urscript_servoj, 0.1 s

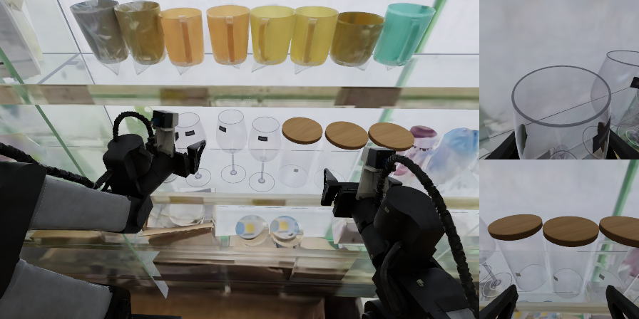R joints 11 23 5 10 10 2, 267 -210 132, 99 1 -13, 1 -100 -1, 93. L joints -5 79 19 54 17 2, 371 147 131, 92 -38 -10, -38 -93 0, 75. Camera -88 0 513, 72 4 -69, 4 -100 -1
servoj([0.1918, 0.4024, 0.0903, 0.1831, 0.1775, 0.0321]) # right
rq_move(2) # right
servoj([-0.0883, 1.3772, 0.3295, 0.9491, 0.2943, 0.0284]) # left
rq_move(50) # left

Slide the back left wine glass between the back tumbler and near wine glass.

rq_move(0) # right
servoj([-0.0829, 1.3815, 0.3314, 0.9727, 0.3062, 0.0279]) # left
rq_move(69) # left
